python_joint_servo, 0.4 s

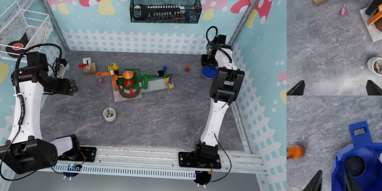R joints -11 134 121 -47 -6 -9, 567 -395 93, 49 0 -87, 0 -100 0, 32. L joints 16 61 70 -71 12 21, 238 336 228, 49 -7 -87, -13 -99 1, 85. Camera -198 -32 845, 56 2 -83, 5 -100 1
right.servo_j([-0.187, 2.339, 2.107, -0.828, -0.099, -0.165])
right.gripper.move(0.032)
left.servo_j([0.283, 1.066, 1.217, -1.237, 0.212, 0.359])
left.gripper.move(0.085)

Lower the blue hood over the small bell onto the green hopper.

right.servo_j([-0.187, 2.338, 2.114, -0.837, -0.100, -0.165])
left.gripper.move(0.086)
